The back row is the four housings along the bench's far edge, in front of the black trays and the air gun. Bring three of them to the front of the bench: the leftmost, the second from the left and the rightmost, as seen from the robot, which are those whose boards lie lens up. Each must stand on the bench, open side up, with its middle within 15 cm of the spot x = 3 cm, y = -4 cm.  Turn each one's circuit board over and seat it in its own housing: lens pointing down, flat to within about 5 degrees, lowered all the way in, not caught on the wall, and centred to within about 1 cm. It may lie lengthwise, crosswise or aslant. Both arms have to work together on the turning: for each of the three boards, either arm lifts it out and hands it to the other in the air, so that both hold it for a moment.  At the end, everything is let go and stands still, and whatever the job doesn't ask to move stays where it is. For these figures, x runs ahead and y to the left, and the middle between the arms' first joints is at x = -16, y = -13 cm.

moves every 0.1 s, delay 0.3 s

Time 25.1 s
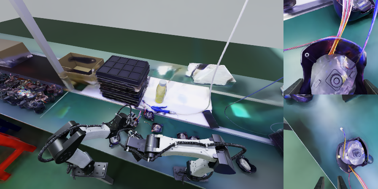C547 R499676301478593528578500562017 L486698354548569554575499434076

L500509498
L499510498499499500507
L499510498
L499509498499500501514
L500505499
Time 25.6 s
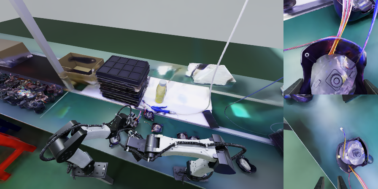C547 R499676301478593528578500562017 L486699354549569554575499434077

L500502500500500500510
L499503499
L497501496
L496499495
L493491491
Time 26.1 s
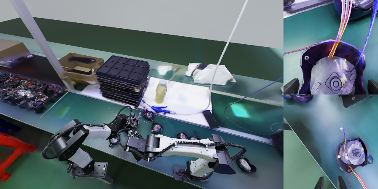C547 R499676301478593528578500562017 L487700354549568555575499434091

L490483488
L485474483
L482470480
R493502504501500500515 L473475480497500502500
R486503508501500500515 L465482483496500504500
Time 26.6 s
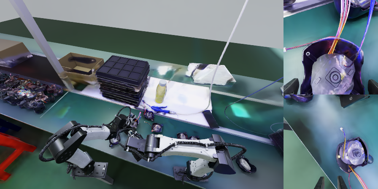C547 R499676301478593528578500562017 L485696352549567555575499434091

R474505514502499501508 L458493491494501505500
R461508521502498501500 L453499499494502505500
R453507525503498502500 L456503501494504504500
R449506527503497504500 L460502501495507503500
R449505526503497504500 L464499501496509501500
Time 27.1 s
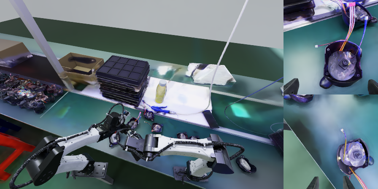C547 R495677303479594528578498562032 L473686353546565560579500439091

R449506527503497504500 L465496503497510500500
R460505521502497503500 L480493500498510499500
R461506520502497503500 L482490502499511499500
R460507521502497503500 L479489506499510499500
R452508525503497503500 L470490510498509499500
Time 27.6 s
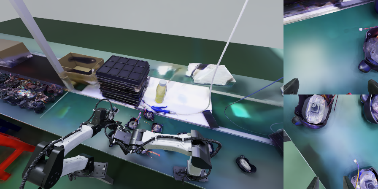C547 R479680312476592530577498564032 L453688358542569559581500442091

R462509521502498502500 L479492506498508498500
R469509518502498502500 L482492504498510498500
R473508516501498502500 L480492504498509497500
R470507518502498502500 L472491508498508497500
R474508515 L479492505498507497500
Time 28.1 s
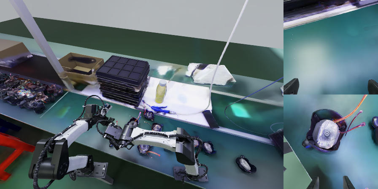C547 R468682318474591532575498566032 L442686364543569558580502440091

R482509511 L484492503498509497500
R489508508 L487492501498509496500
R490507507 L485492502498508496500
R491507507 L486492501498506495500
R491507507 L492492499498507495500
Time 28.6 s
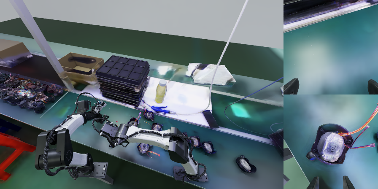C547 R462682321472590532574499567032 L430685370543570558579503438091

R491508507 L497492497498507495500
R491508507 L498492496498506495500
R494508506 L499493495498505495500
R497505503 L499493496498505494500
R497500502 L499493496498505494500
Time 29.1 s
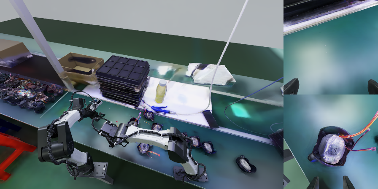C547 R460683322472590533574499568032 L423684373543570557578503437091

R497497500 L499493497498505494500
R498498500 L500493496498504494500
L503493495498504494500
L505493493498504494500
L506492493498504494500
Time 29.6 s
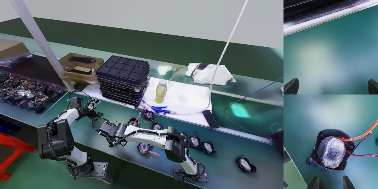C547 R460684323472590533574498567032 L420684374543570557578503437091

L506492493498504494500
L506492494498504494500
L505492494498504495500
L505494494498503495500
L506499493497502496500
